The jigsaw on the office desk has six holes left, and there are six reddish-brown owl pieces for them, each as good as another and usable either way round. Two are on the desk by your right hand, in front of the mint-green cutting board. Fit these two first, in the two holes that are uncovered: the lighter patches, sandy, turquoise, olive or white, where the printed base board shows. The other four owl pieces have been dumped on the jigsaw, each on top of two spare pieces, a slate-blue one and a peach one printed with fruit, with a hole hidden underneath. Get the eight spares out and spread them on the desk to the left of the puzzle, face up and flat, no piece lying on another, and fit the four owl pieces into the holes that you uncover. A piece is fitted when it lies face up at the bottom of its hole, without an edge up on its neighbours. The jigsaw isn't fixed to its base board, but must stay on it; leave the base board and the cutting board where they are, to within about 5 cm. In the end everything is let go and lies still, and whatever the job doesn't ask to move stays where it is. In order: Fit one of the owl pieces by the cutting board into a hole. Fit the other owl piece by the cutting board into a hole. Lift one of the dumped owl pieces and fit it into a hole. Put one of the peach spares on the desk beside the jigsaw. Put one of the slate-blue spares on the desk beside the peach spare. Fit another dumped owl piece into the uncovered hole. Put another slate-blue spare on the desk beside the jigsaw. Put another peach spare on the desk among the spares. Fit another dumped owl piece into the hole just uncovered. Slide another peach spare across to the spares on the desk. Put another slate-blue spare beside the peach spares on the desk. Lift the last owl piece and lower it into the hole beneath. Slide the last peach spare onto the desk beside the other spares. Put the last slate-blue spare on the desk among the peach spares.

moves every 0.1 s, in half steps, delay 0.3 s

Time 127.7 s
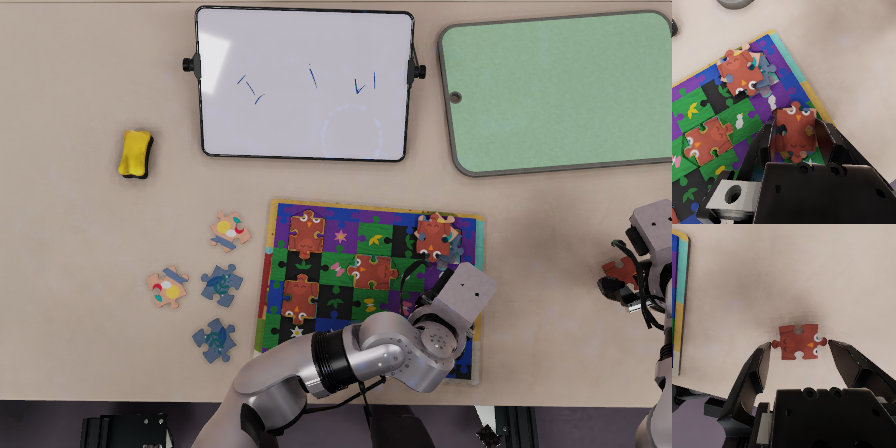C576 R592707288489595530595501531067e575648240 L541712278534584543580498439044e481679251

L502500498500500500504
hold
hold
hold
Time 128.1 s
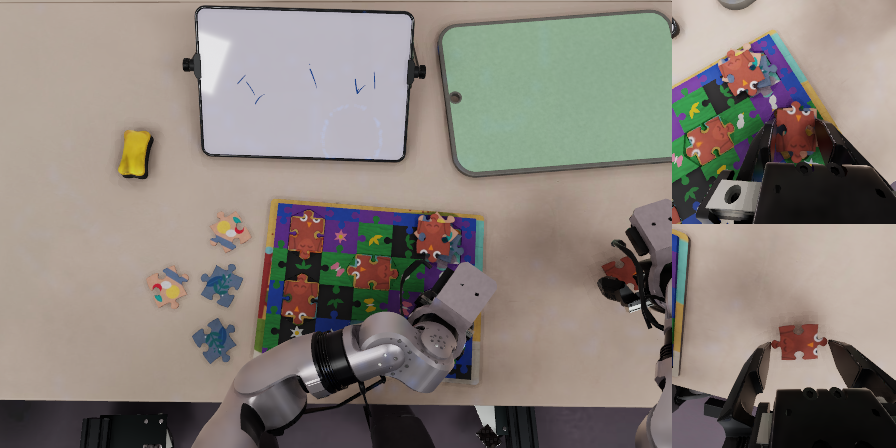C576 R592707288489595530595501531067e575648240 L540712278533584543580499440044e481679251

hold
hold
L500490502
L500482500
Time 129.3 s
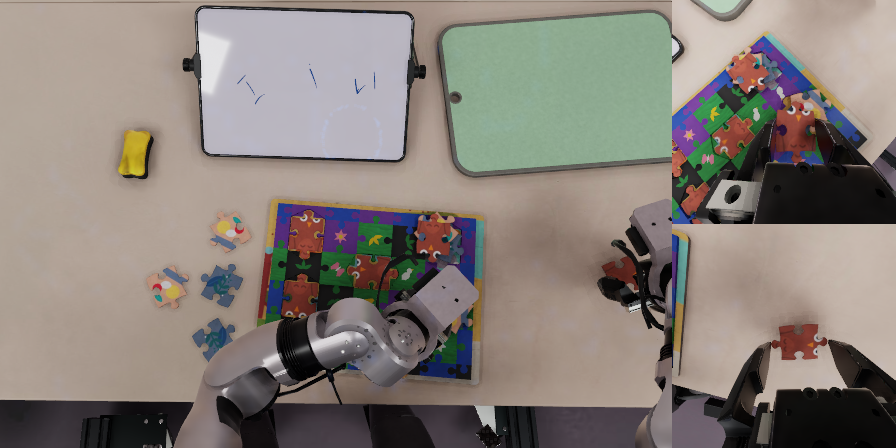C576 R592707288489595530595501531067e575648240 L533708274543584533562499422044e472678255

L463500479502550498500
L461502481502550500500e435456510
L466502484502546498500
L473502483502540498500
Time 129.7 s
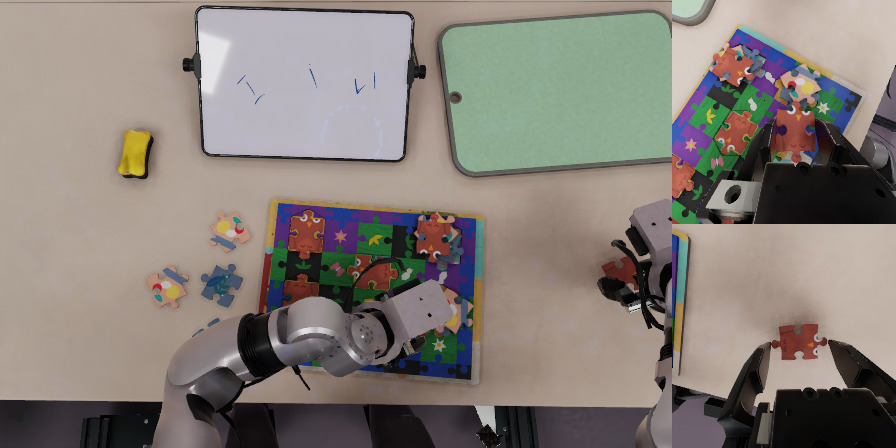C576 R592707288489595530595501531067e575648240 L526708270551584518537498407044e463676256

L479502484500532498500
L489498494502520498500
L490498498502516498500
L490500500502514498500
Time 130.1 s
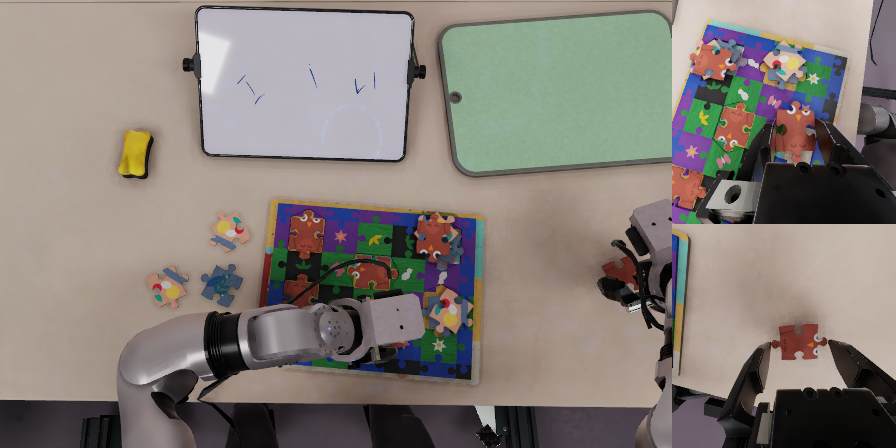C576 R592707288489595530595501531067e575648240 L518709266554584504512497401044e453669257

L486500501504514499500
L486500499504516499500
L486500501504516499500
L487498504502514498500
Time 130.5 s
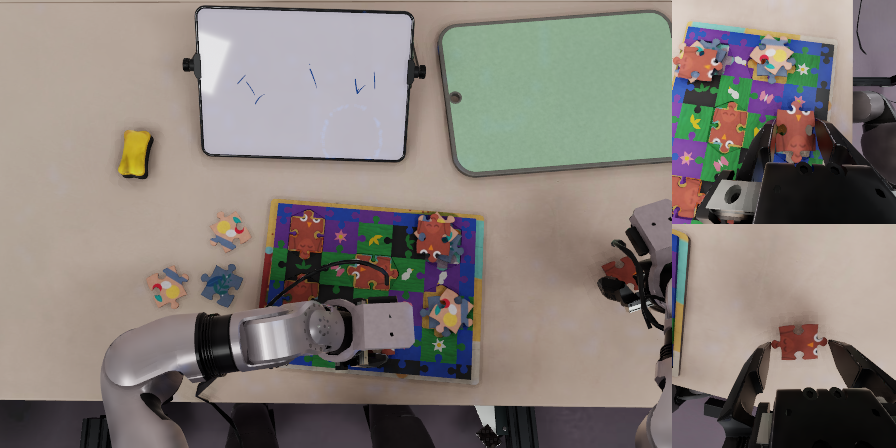C576 R592707288489595530595501531067e575648240 L516710264554584498501497400044e450667257

L493496505502508498500
L497496508
L498496510
L498496512
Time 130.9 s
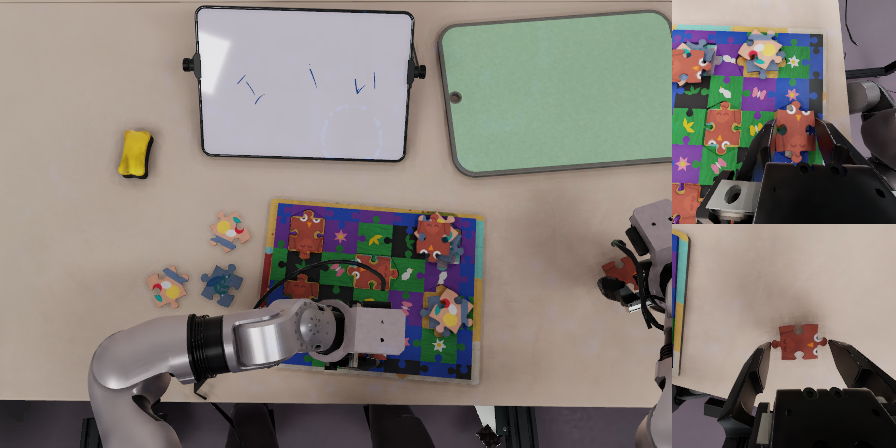C576 R592707288489595530595501531067e575648240 L514711262554584493492497400044e448665257

L498496512
L498496512
L498496510
L499496506
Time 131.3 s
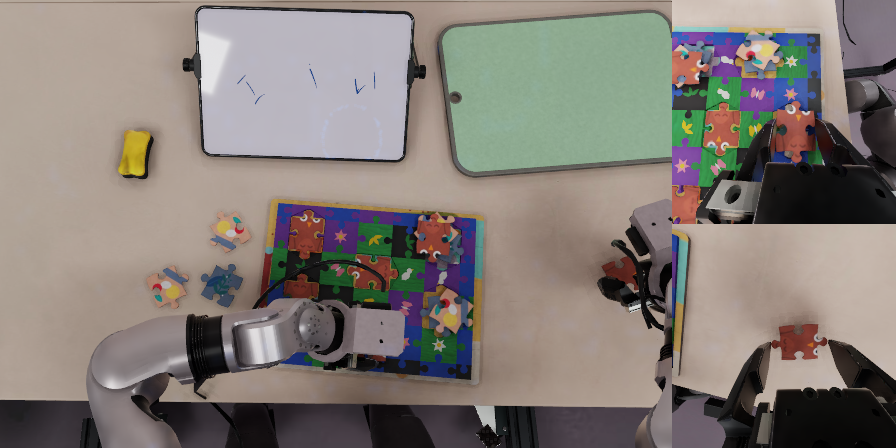C576 R592707288489595530595501531067e575648240 L514711262554584492491497400044e448665256

L499496504
hold
hold
hold
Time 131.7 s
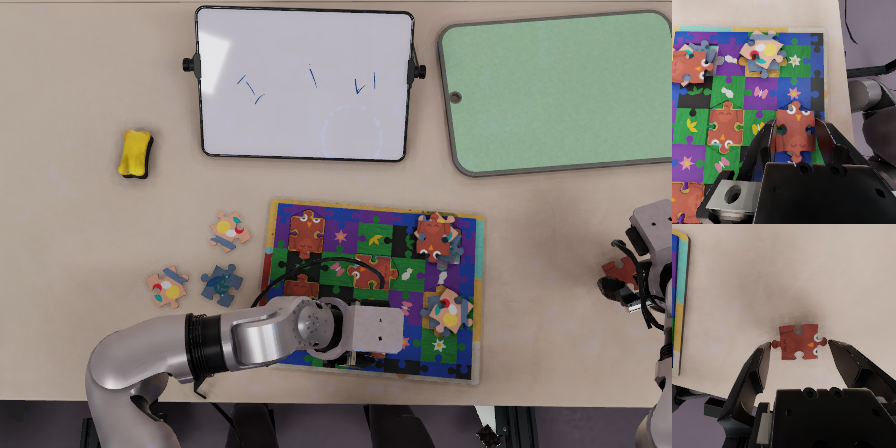C576 R592707288489595530595501531067e575648240 L513711263555584493491498400044e447665256

hold
L500504500499500494500
L500508500501502486500
L502512498501502484500
L500514498500502488500
L500512498499502492500
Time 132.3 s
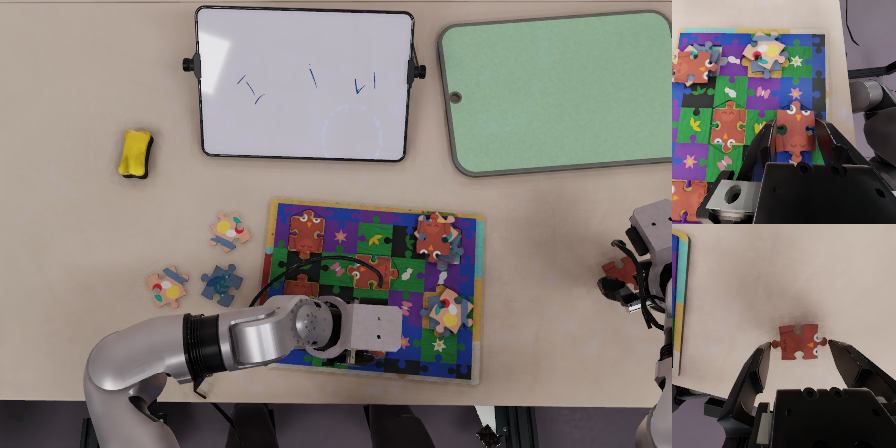C576 R592707288489595530595501531067e575648240 L513711264556582494492498400044e447665256

L498512498
L499510496
L499510496
L499508496
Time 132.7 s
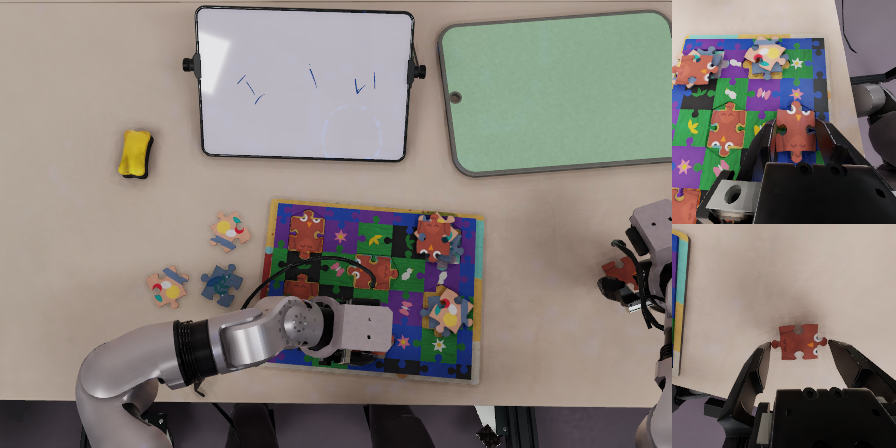C576 R592707288489595530595501531067e575648240 L513712264562578494491500400044e444667254

L499508496
L499506494
L499506494
L501504494
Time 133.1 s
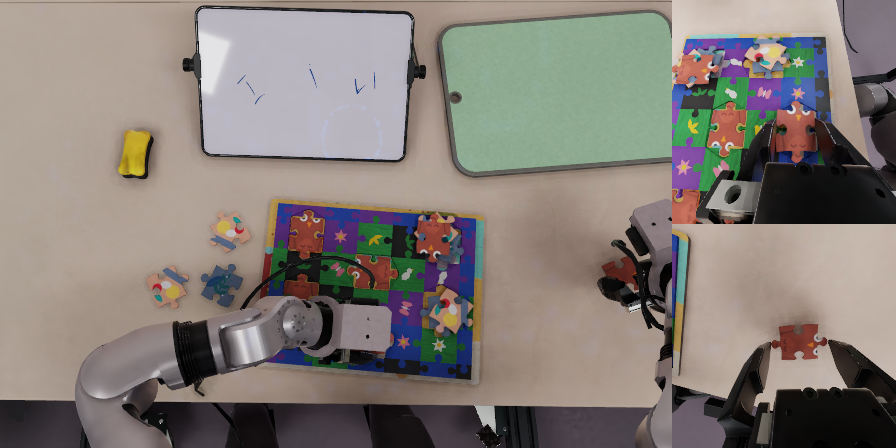C576 R592707288489595530595501531067e575648240 L513712264563578495491500400044e444668254

L501504496
hold
hold
hold
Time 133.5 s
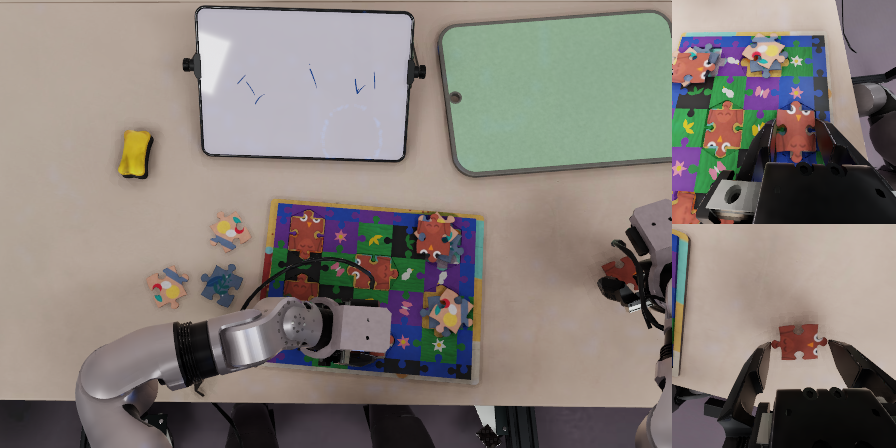C576 R592707288489595530595501531067e575648240 L513713264563578494491499400044e444668253

hold
L500500500500500500514
L500500500500500500510
L500500500500500500506
hold
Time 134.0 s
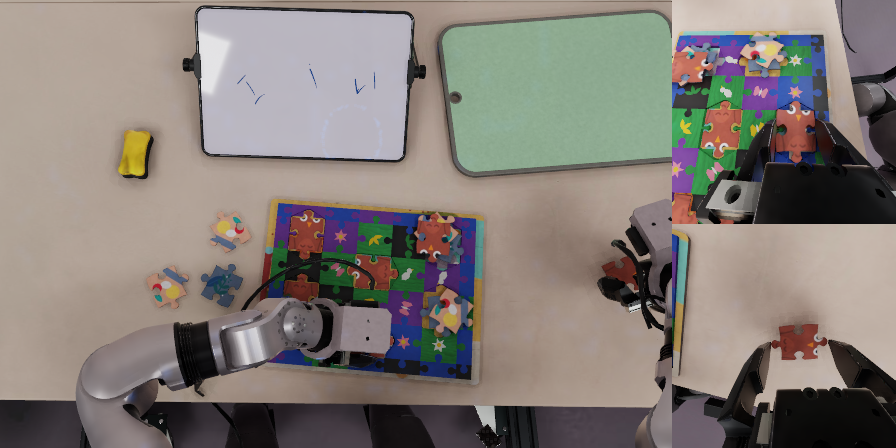C576 R592707288489595530595501531067e575648240 L513713264562578493491499400045e444668253

hold
hold
hold
hold
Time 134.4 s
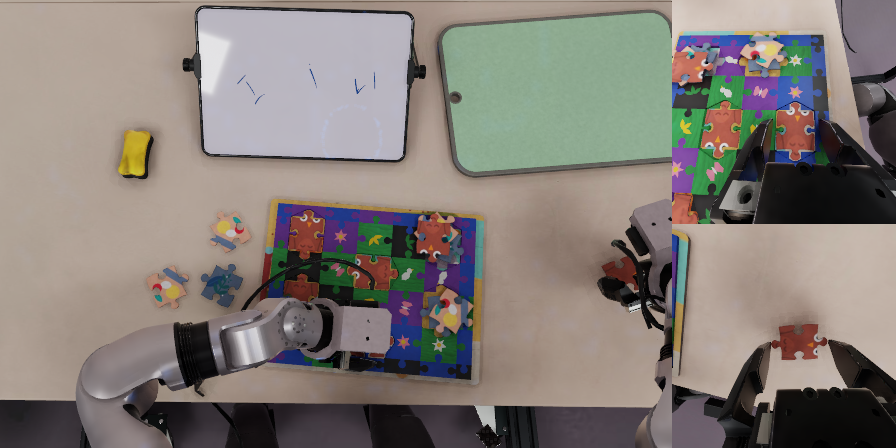C576 R592707288489595530595501531067e575648240 L513713264562578493491499400053e445668254

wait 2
L500486500
L500472500
L513464505499486506511
L527464509498472510511
L535474510497462514507
L530478512497458518500
L528488513497458518500
L523496517496456520500
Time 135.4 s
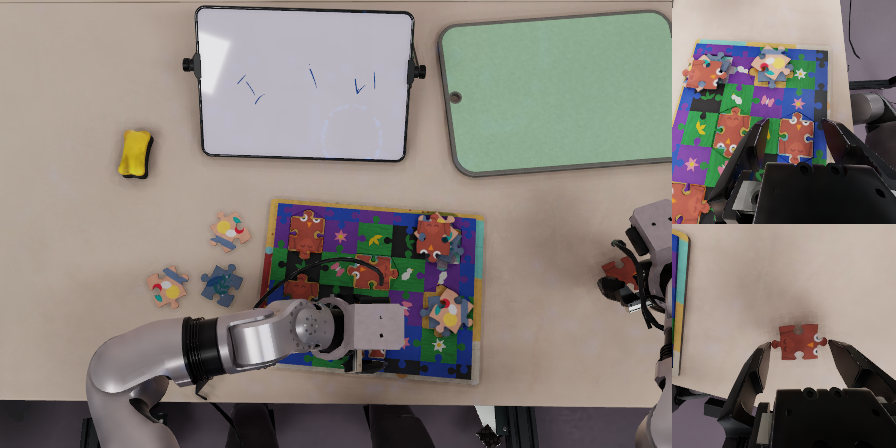C576 R592707288489595530595501531067e575648240 L517709265560580500500499400063e448667256

L523500517494456519500
L524504513490458519500
L526504513489458516500e558492505
L526506513491458517500e554484506
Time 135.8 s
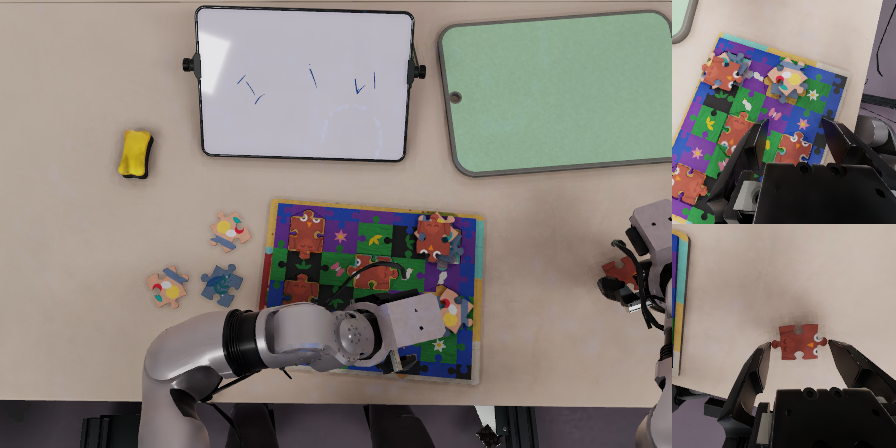C576 R592707288489595530595501531067e575648240 L525707267551585513526500403063e461671258

L530506512489458514500
L534508504487460514500
L529506509487460514500
L525504509490466510500
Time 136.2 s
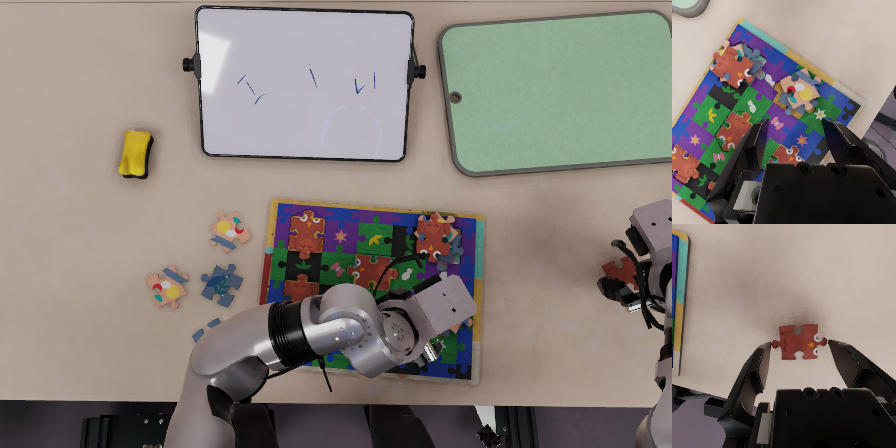C576 R592707288489595530595501531067e575648240 L531707270538590521550499413063e473672258

L514504515492470511500
L513500506497484506500
L511500504497488504500e527502485
L512502502497488504500e530504483
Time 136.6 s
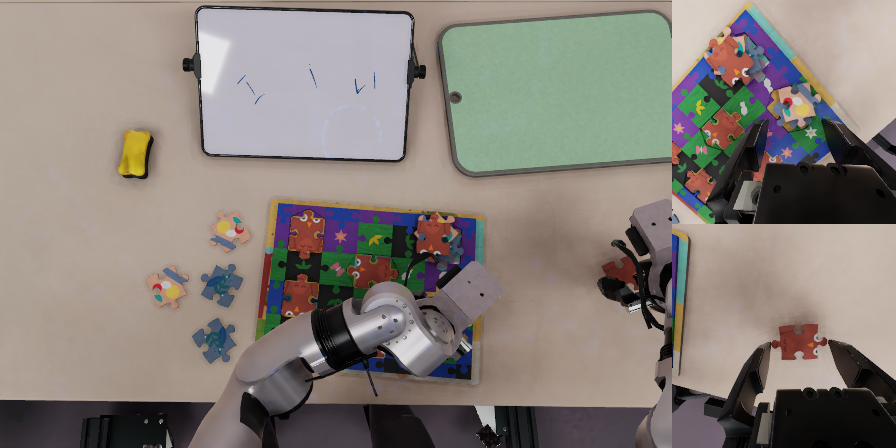C576 R592707288489595530595501531067e575648240 L536709272526594522568498427063e483672255

L514504503495486503500
L508504510497484506500
L515502507497486506500
L512500502499492504500
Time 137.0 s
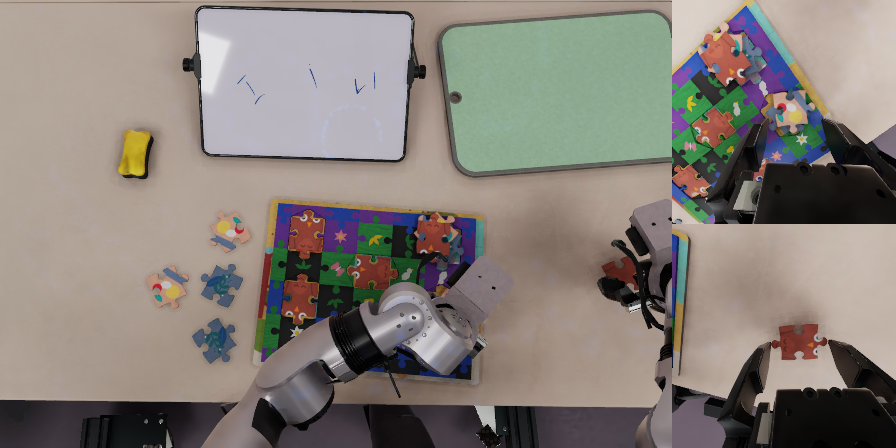C576 R592707288489595530595501531067e575648240 L539709272522595521575497434063e489672253

L506500501e514498492
Le505504493
hold
hold
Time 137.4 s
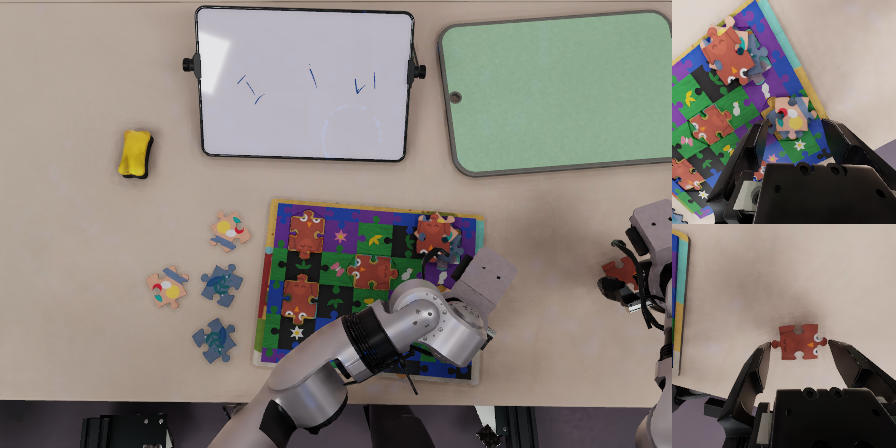C576 R592707288489595530595501531067e575648240 L541710274518596520580498440063e492669253

hold
hold
hold
hold
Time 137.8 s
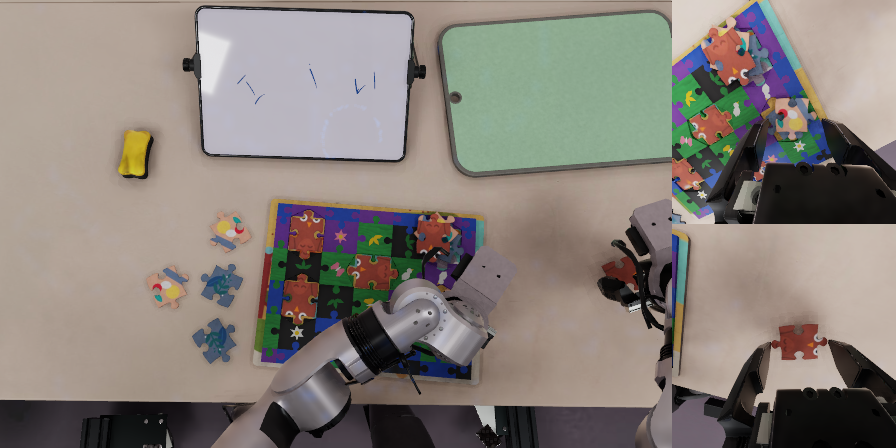C576 R592707288489595530595501531067e575648240 L541710274518596521581498441063e492670252

hold
hold
hold
L500504500500498500500
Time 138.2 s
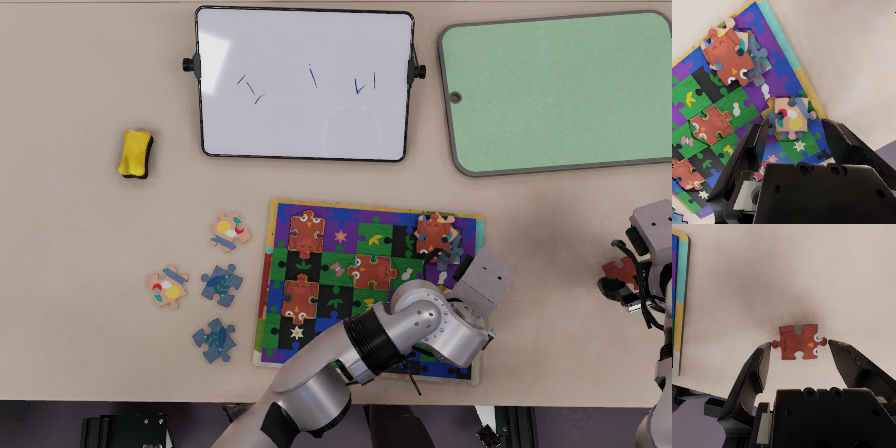C576 R592707288489595530595501531067e575648240 L541710274517596521580499440063e493670252

L502510500500496500500
L502512500
L502516498500494500500
L498516498
L498514498
L498510500
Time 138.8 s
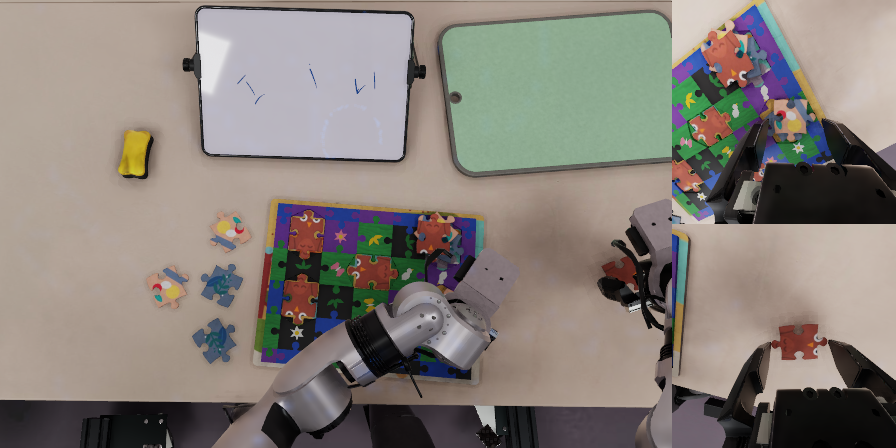C576 R592707288489595530595501531067e575648240 L541711274517596523580499441063e493670252

L498510500
L498508500
L498508500
L496506499
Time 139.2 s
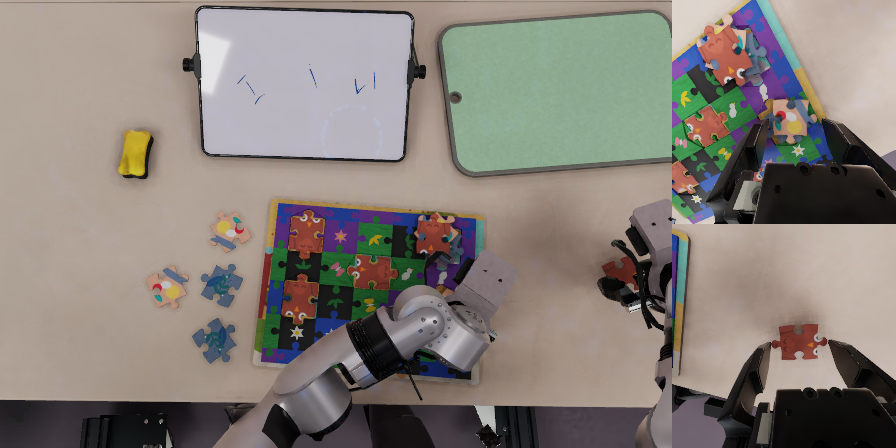C576 R592707288489595530595501531067e575648240 L542712274517596523581500442063e493670251

L496504499
L498504500
hold
hold
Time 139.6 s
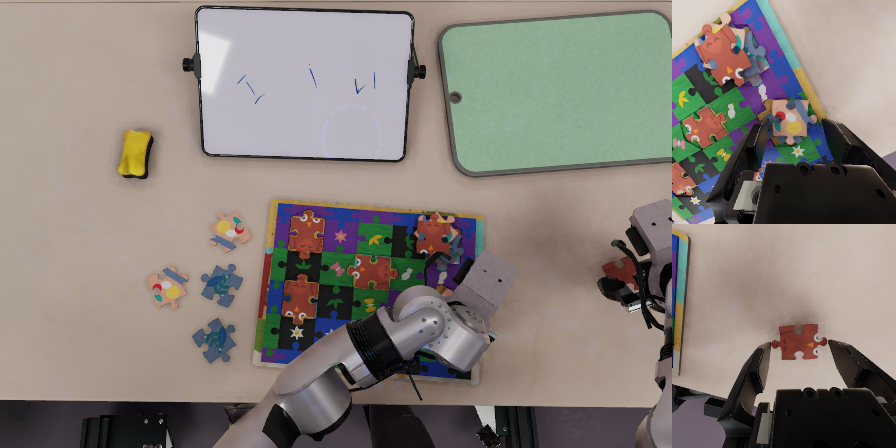C576 R592707288489595530595501531067e575648240 L542713274517596523581500442063e493670251

hold
hold
L500500500498500500494
L500500500498500500494
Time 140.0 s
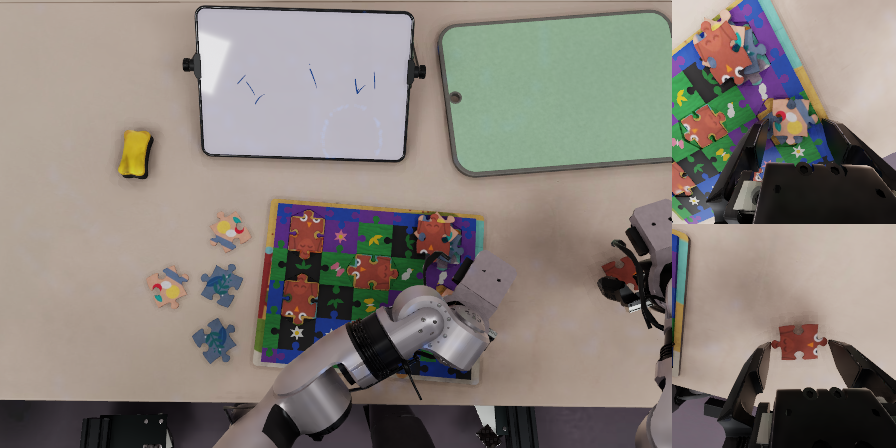C576 R592707288489595530595501531067e575648240 L541713274517596523582500442063e493671251

L500500500500500500487
L500498500502500500487
L500498500502500500487
L500498500500500500487
L500500498500500500494
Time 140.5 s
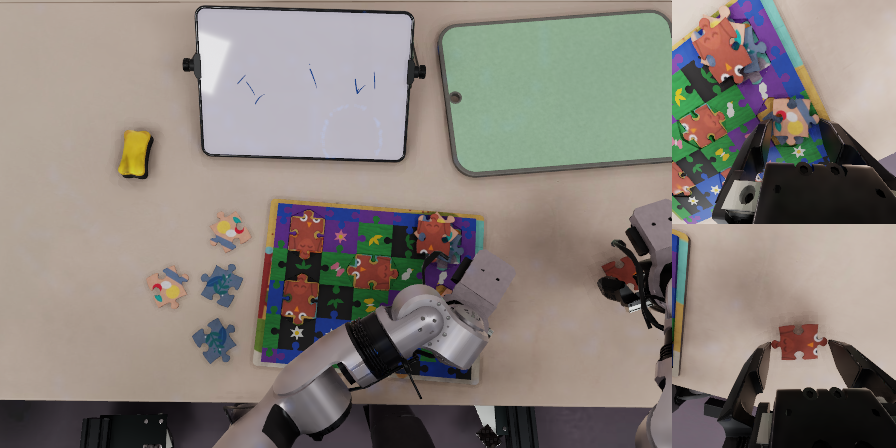C576 R592707288489595530595501531067e575648240 L541713274516596522582499443054e493671251

L500500498500500500494
L500500500500500500494
L502500498500500498504
hold
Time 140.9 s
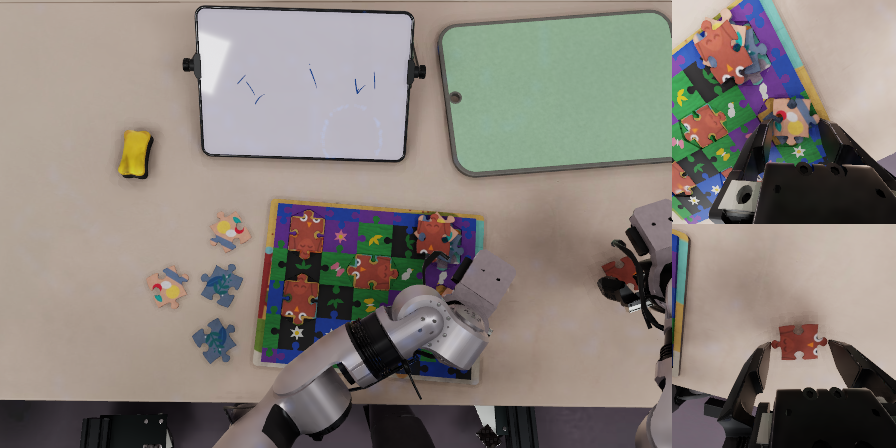C576 R592707288489595530595501531067e575648240 L541713274516596523582500443052e493671251

hold
hold
hold
L498488502
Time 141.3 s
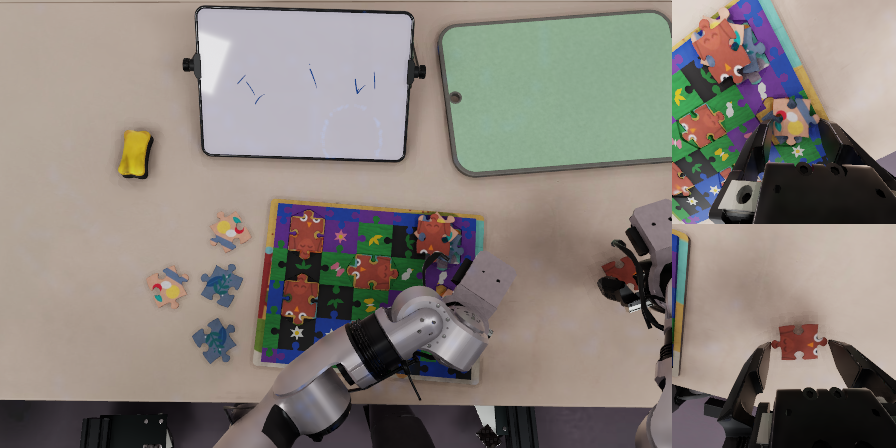C576 R592707288489595530595501531067e575648240 L541713274517596522582499442053e493671251

L498478502
L482476497498518500500
L464480495498534500500
L451488491498546498500
L450492487498548498500
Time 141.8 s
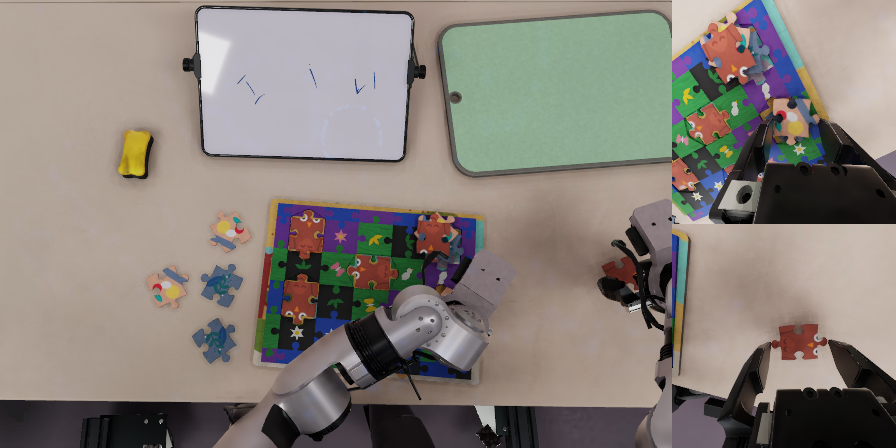C576 R592707288489595530595501531067e575648240 L541711274516596523582500442053e492671251

L452494485498548498500
L452494487498548498500
L450496487496546497500
L448498484498544500500
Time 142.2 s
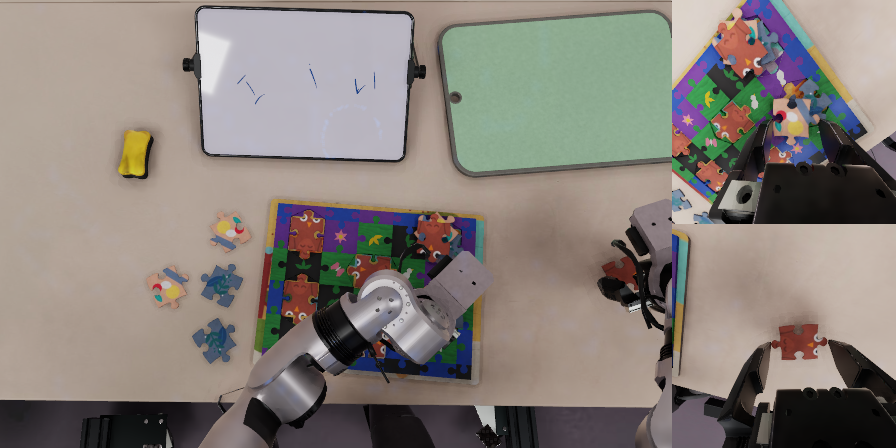C576 R592707288489595530595501531067e575648240 L531710274520596519566501425053e484673254

L455498477496544499500
L450500487500542500500
L447500492502540500500
L448498494502538498500
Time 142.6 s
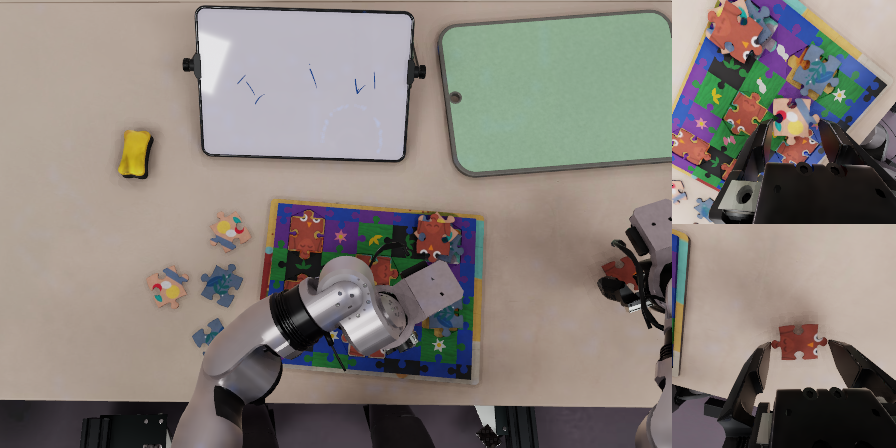C576 R592707288489595530595501531067e575648240 L521710271525596511545498411053e473671259

L449496499502536498500
L452496497502536498500e431436499
L454498494500536498500e438442493
L452500493498534498500
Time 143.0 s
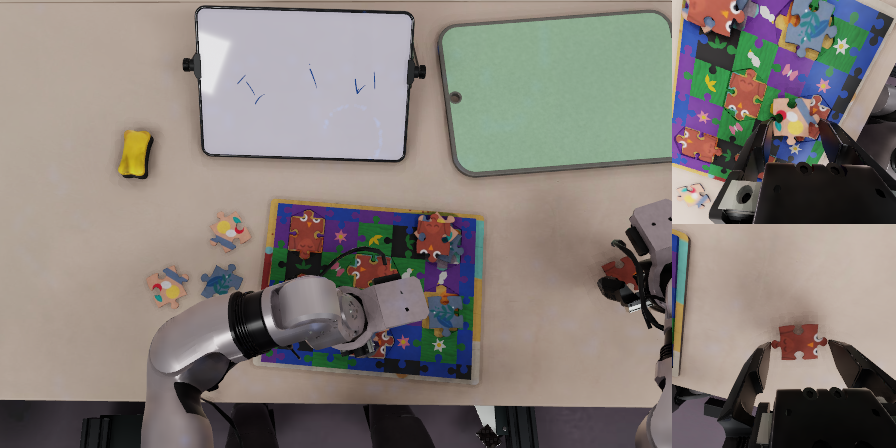C576 R592707288489595530595501531067e575648240 L510710269526596504523498403053e460666260

L452500495501532496500
L449498501503530496500
L451496501503530496500
L451496503503528496500
